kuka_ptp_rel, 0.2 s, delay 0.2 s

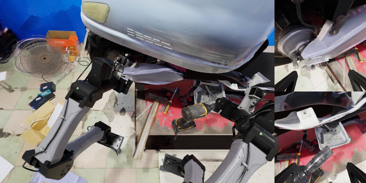R joints -28 56 66 -53 -23 -7, 273 -291 294, 78 5 -62, -8 -98 -19, 92. L joints -9 47 65 -56 1 5, 246 190 305, 78 -14 -61, -22 -97 -7, 92. Camera -83 -2 812, 48 17 -86, 34 -94 0

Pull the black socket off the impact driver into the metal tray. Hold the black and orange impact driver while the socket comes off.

R: PTP_REL {A1 -1.61, A2 1.25, A3 0.33, A4 -1.01, A5 -2.38, A6 1.40}
L: PTP_REL {A1 -9.02, A2 0.85, A3 1.04, A4 -1.77, A5 -5.26, A6 -3.90}
